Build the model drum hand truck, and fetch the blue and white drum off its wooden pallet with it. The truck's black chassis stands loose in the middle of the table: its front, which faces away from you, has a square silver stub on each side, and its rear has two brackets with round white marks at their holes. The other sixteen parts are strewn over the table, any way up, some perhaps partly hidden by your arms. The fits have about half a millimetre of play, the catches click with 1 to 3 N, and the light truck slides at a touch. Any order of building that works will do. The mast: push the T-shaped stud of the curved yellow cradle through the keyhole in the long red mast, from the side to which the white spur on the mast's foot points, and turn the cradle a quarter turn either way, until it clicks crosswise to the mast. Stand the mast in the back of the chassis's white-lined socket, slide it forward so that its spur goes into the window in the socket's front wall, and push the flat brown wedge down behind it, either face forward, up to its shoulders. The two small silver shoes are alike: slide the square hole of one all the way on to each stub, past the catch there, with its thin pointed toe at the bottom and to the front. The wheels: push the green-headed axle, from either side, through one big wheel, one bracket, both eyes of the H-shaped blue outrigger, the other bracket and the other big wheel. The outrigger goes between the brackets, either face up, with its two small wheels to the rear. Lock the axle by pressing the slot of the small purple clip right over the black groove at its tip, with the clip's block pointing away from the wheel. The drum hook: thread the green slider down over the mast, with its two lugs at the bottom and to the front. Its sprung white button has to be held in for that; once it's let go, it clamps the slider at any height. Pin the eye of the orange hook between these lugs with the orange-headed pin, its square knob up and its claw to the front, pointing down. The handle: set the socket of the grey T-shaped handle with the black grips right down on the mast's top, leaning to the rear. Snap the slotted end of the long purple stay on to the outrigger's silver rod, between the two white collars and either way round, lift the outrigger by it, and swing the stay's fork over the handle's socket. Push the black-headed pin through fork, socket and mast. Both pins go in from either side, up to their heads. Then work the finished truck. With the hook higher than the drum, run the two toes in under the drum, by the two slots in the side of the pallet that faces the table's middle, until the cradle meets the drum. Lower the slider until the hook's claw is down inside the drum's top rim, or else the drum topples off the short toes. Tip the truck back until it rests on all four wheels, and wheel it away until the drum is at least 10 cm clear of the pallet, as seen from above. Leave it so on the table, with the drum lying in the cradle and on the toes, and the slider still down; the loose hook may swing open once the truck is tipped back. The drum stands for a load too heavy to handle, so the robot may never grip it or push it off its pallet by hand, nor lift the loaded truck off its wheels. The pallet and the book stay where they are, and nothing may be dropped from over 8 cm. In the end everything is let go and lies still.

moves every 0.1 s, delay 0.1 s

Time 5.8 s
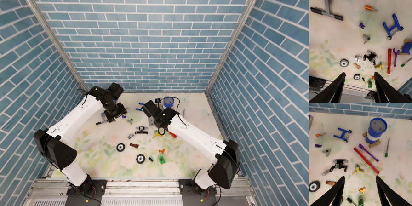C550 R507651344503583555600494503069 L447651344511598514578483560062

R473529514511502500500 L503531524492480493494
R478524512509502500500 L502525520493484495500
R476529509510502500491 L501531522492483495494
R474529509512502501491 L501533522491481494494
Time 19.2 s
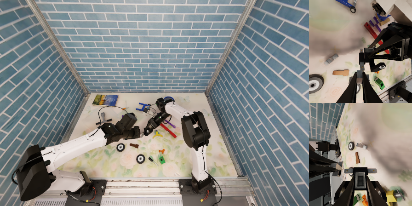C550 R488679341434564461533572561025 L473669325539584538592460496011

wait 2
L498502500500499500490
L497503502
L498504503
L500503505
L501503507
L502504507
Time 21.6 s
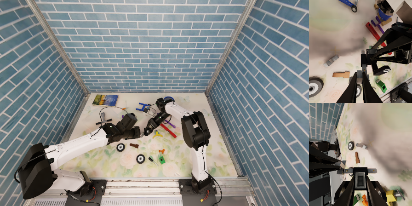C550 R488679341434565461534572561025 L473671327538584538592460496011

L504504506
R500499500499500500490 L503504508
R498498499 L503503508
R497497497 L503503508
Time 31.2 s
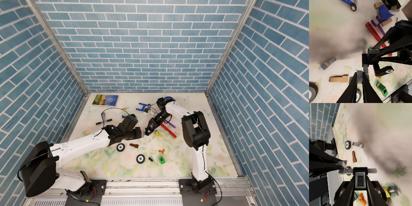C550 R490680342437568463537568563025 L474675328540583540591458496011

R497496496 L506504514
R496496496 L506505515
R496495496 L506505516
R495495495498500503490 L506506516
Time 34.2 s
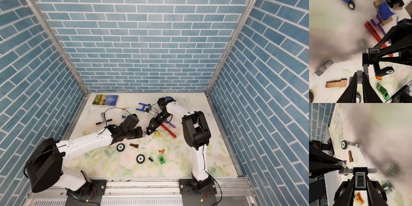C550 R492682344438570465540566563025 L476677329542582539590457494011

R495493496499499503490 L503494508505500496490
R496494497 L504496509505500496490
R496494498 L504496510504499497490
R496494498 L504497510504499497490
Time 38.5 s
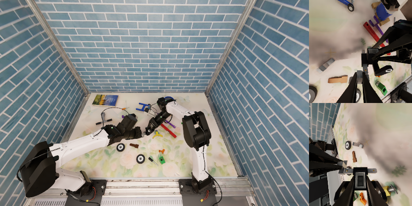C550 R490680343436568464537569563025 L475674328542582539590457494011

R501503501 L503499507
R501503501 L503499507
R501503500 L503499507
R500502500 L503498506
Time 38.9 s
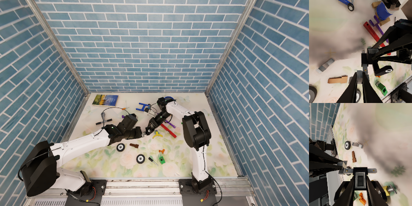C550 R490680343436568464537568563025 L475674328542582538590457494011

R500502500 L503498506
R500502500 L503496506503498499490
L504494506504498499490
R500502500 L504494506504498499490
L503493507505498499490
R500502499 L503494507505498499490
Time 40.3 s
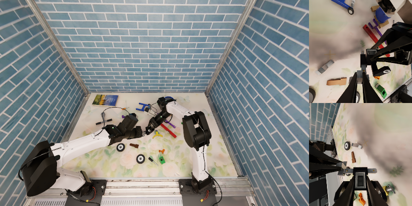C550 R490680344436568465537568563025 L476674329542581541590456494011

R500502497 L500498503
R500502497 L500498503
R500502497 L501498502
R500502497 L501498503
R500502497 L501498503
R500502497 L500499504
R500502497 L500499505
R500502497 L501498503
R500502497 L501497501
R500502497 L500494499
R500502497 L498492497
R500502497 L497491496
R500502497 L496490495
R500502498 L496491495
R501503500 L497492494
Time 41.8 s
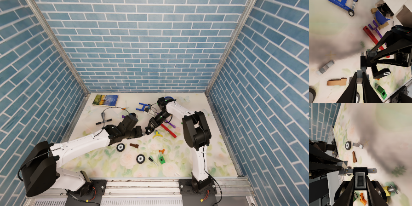C550 R490679343435567464537569562025 L475673330541580543590457495011

R501504501 L497493495
R501504501 L497493495
R501504501 L497494495
R503505502 L498495496
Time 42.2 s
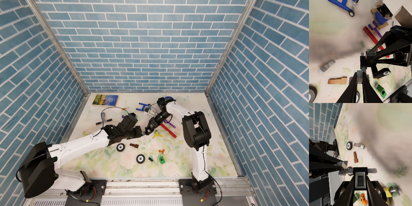C550 R489679342434565462535571561025 L475672329541580543590457495011

R504506503502500497490 L500497498
R505507504502501497490
R504506504502500497490
R505506504502501497490 L499505497
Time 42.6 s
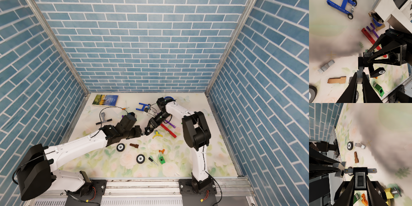C550 R489679342435566462536570562025 L475669329544578545589454494011

R505505504 L497508496497500503490
R504503504 L497508496497500503490
R503502503 L497508496497500503490
R502500503 L497508496497500503490
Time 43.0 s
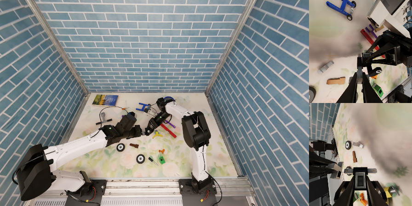C550 R489680342437568463537569563025 L475669329543578545589454494011

L497507496497501502490
L498506497
L499505498
L500504499
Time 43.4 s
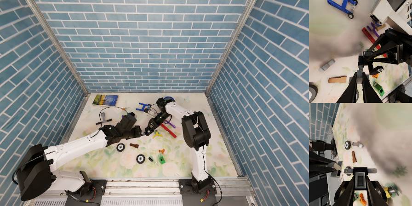C550 R489681342437568463537568563025 L475670329542579544589455495011

L500503499
hold
hold
hold
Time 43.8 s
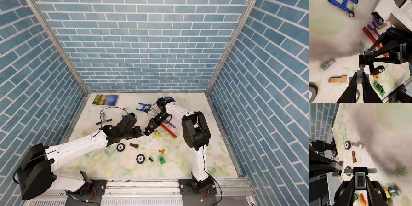C550 R489681342437568463537568563025 L475671328542580543590456495011

hold
L500500501
hold
L501500503501499500490
L501499505
L501497503
L501494501
L501492499
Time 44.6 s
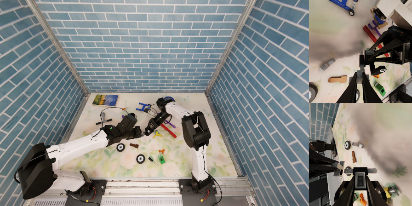C550 R490681342437568463537568563025 L475672328542581542590456495011

L500490499
L499490500
L500490500
L500489501503499498490
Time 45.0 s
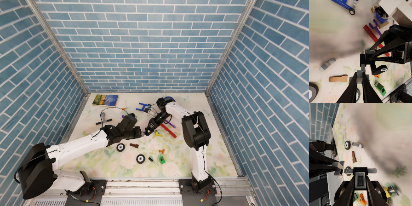C550 R490681342437568463537568563025 L474672328541581542590457495011

L501489502503499497490
L501489502503499497490
L501489501503499497490
L501490501502499498490
L500493502
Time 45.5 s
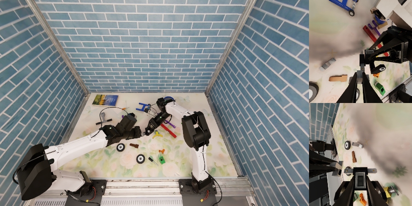C550 R490681342437568463537568563025 L474670328542580543589455495011

L500498502
L500499502
L500499502
L500499501
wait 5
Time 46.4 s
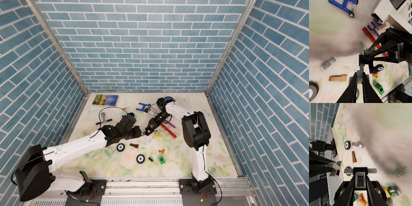C550 R490681342437568463537568563025 L474669328542579544589455495011

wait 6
L501500501
hold
L501500503501500500490
L500501504501499500490
L499500503
L500499501
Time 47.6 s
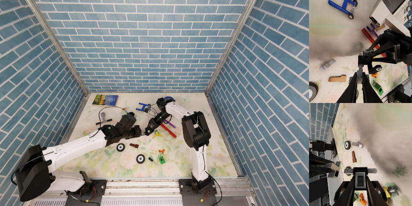C550 R490681342437568463537568563025 L474669329542579544589455495011

L499498499
L499497498
L499497498
L498497498
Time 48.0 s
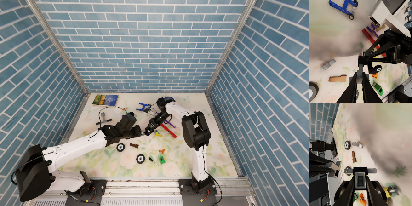C550 R490681342437568463537568563025 L475669329542579545589455495011

L498497498
L498498498
L498499498
L498499498
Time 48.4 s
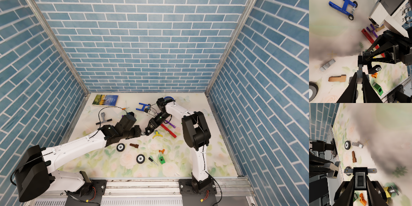C550 R490681342437568463537568563025 L475668329542579545589455495011

L498499498
hold
L499501499
L500502499
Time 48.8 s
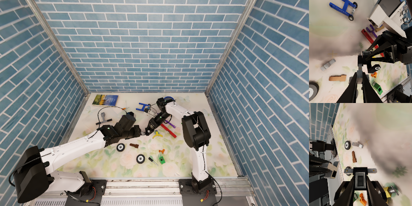C550 R490680342436568463537568563025 L474668328542579545589455495011

L500502500
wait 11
L501501501
L501500503501500500490
L502500504
L501498503
L501496502501499499490
L500493501
L499492500
L499492499
L500492499
L500492500
L500492500
L500492500
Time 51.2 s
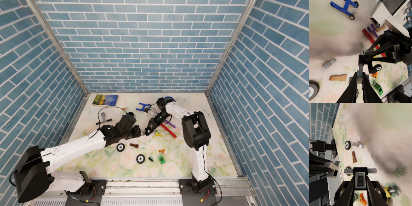C550 R489680342436568463537568563025 L474668328541579545589455496011

L500492500
L500492500
L501493500
L501496500
L501498500
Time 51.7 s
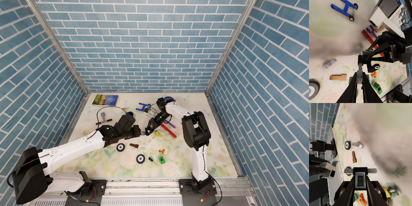C550 R489680342436568463537568563025 L474666328542578546589455496011

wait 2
L501503500
L502506501499501500490
L502511503499501501490
L501514504498502501490
L501517504498502501490
L503519504497502501490
L503520503497502501490
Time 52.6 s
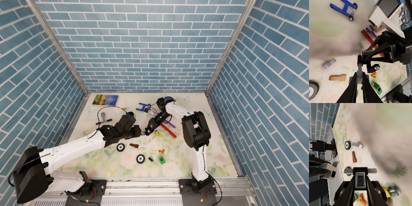C550 R489680342436568463537568563025 L475668328542578545589455495011

L502521503497503501490
L501518503497502501490
L500517502497502501490
L500517501497502501490
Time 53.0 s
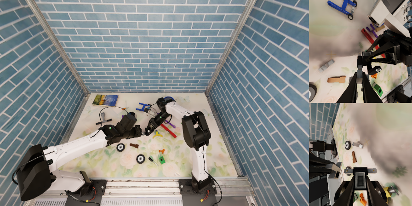C550 R489680342436568463537568563025 L475669329542579545589455495011

L500516501497502501490
L499515502498502501490
L499515502498502501490
L499514502
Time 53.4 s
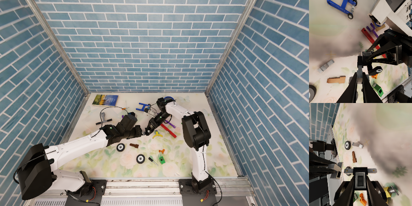C550 R489680342436568463537568563025 L476669329543579544589455495011

L499514501498502501490
L498514500497501502490
L498509498
L499504499
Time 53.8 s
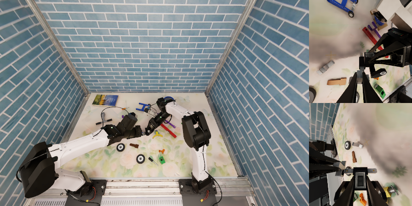C550 R490680342436568464537568563025 L475672330542580542589455495011

L499503499
L499502499
L499502500
L499502500
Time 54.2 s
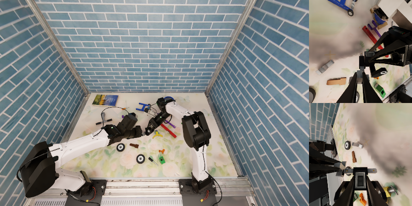C550 R490680343436568464537568563025 L475673329542580542589456495011

L499502500
L498502499
L498502499
L498502499
L498502500
L498502500
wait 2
L500499501
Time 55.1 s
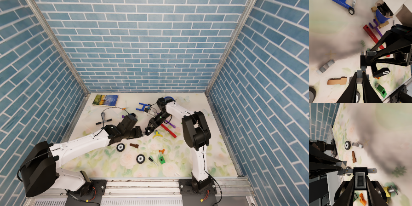C550 R490680342436568464537569563025 L475674329542581541590456495011

L501497501
L501497501
L501497501
L501497501
L501498501
L501497501
L501497501
L501498501
L501498501
L501498501
L501498501
L501498501
L501498501
L501498501
L500498501
L500498501
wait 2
L500498501
hold
R501501501 L502500501
R502501502 L502502502
R501501501 L503503503
R501500500 L504505504
R500500499499500500490 L504505504
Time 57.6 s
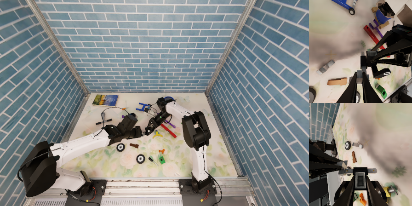C550 R490680343436568464537568563025 L475674330542581542590456495011

R499500497 L503505504
R498500497 L503504503
R499499497499500501490 L502504504
R500499498 L503505504
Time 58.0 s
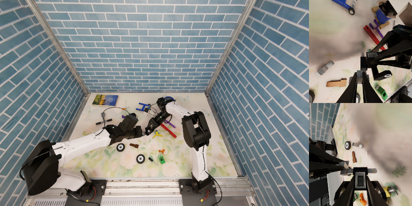C550 R490680343436568464537568563025 L476675330541581542590456495011

R500499498 L503506505
R499499498 L504507506
R499499498 L504508507
R499499498 L504508507
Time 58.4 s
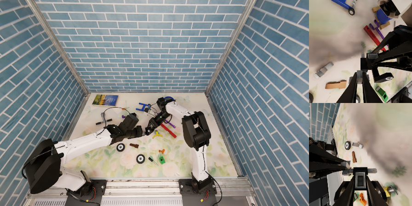C550 R490680343436568464537568563025 L476676331541581542590457495011

R499499498 L504508507
R499498497498500501490 L503507506
R499498496497500501490 L503507505500501499490
R498498496497500501490 L502506504
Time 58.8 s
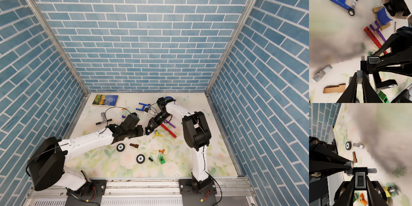C550 R489679343435567464536569563025 L477677333541581543590456496011

R498498495496500501490 L502506504
R498498495496500501490 L501506504
R498498494496500501490 L501506504
R499499496497500501490 L502506502
R501501498498500500490 L503505500
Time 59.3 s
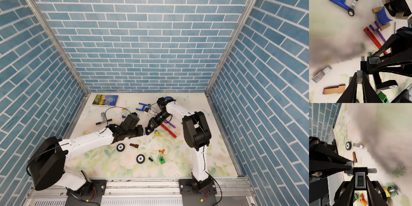C550 R490679343435567464537569563025 L477677333542580543590456495011

R502502499 L503505499
R503503500499500499490 L503505499500502500490
R503505501500500498490 L503504498
R502505500 L503504498
R502505500 L503504498
R502505500 L502504498
R502505500 L502504498
R502505500 L502504499
R502505500 L501504499
R502505500 L501504499
R502505500 L500504498
R502504500 L500504498
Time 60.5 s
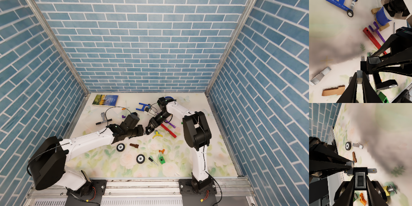C550 R490679343435567464537569562025 L477677334542580543589456494011

R501504500 L499504497
R501504500 L499503497
R501503500 L499503497
R501503500 L498502498
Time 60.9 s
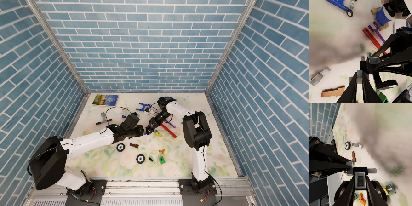C550 R490680343436568464537568563025 L478677334543579543589455494011

R500503500 L498502498
R500503500 L498502498
R500503500 L498502498
R500503500 L498502498
R500503500 L498502498
R500503500 L498502498
R500502501 L498502498
L498501499
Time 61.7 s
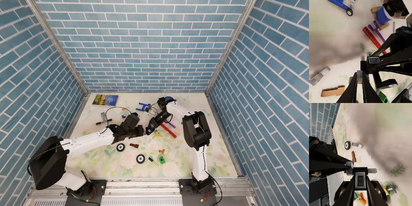C550 R490680343436568464538569562025 L478677333543580543589455494011

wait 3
R501500502
R502500502500501500490
R500499501 L499500501
R498498499500500501490
R497497498
R498496497499500501490 L500500501
R498495497498500502490 L500500502
R497494497498500502490 L500500503500499501490
R497493496497500503490 L500501503
R496492495497500503490 L501501503
R496491494497500503490 L500501504
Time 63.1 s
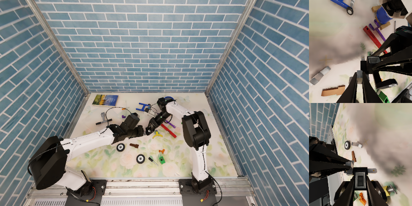C550 R490681343436568463538569562025 L478678333542580542590456494011

R496491494497500504490 L501501505
R496491494497500504490 L501502505
R496490494497500504490 L501502505
R495490494497500504490 L501501505
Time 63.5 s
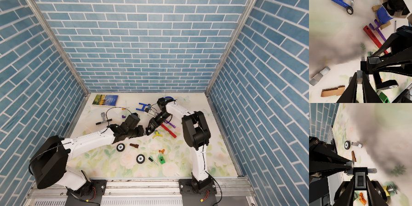C550 R490681343436568463538569562025 L478678333542580542590456494011

R495490494497500504490 L502501504
R496491495497500504490 L502501504
R496491495498500503490 L501501504
R498493497498500503490 L502500503
R499495499499501502490 L503499501500500500490
R501497501500501501490 L503499500
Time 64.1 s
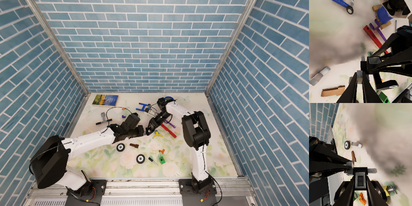C550 R490681343436568463538569562025 L478678333542581541590456495011

R502498503 L502499499500501500490
R503500504501501500490 L502498499
R503500504 L501498499
R502500503 L501498499
R502500503 L501498499
R502500503 L501498500
R503500503 L501498499
R503500504 L501498500
R502500503
R501500502
R501500502
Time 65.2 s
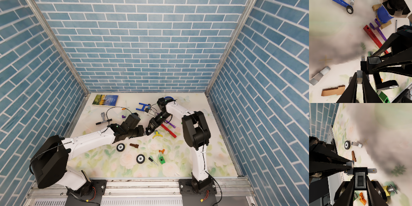C550 R490681343436568463538569562025 L478678333542581541590457494011

R501500502
R501500502
R501500502
R501500502
R501500502
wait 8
R501501502 L501499500500500499514
R502501503501501499490
R502501503 L501499500500500499506
L501499500500500499495
